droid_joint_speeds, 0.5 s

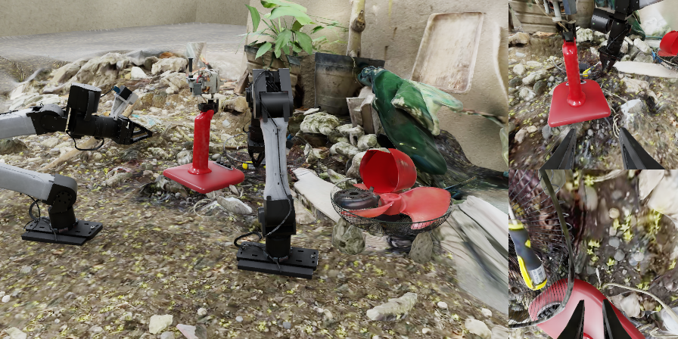R joints 18 114 93 -62 -4 92, 387 -163 92, 11 11 -99, -95 -27 -14, 21. L joints -59 27 33 -25 -16 -7, 168 113 251, 71 -63 -31, -66 -75 2, 46. Camera -841 -418 622, 89 19 -41, 21 -98 0

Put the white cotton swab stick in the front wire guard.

[0.03, 0.00, -0.20, 0.18, -0.01, 0.02, 0.78, 0.00, 0.00, 0.00, 0.00, 0.00, 0.00, 0.51]
